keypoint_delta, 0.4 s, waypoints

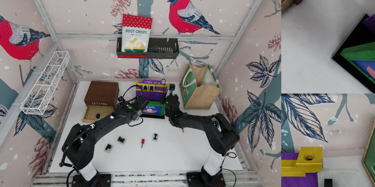R 199 724 611, 9 14 99, 100 -1 -9, 6. L -42 765 464, -11 83 55, 80 -26 55, 39. Camera 919, 2 78 63, 100 -2 0

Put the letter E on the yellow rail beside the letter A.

R500501500505500500493500501 L454510482507539441522528408
